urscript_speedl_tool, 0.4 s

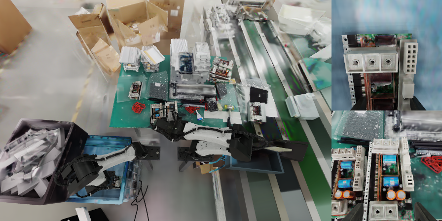R 52 800 364, 2 65 76, 100 -4 0, 62. L -341 1093 50, -19 98 2, 4 -1 100, 52. Camera 905, 2 89 46, 100 -2 0

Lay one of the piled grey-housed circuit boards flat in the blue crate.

speedl(in_tool([-0.019, 0.005, 0.009, -0.02, -0.01, -0.02]), a=5) # right
rq_move(88) # right
speedl(in_tool([-0.002, -0.001, 0.005, -0.01, -0.02, 0.00]), a=5) # left
rq_move(70) # left
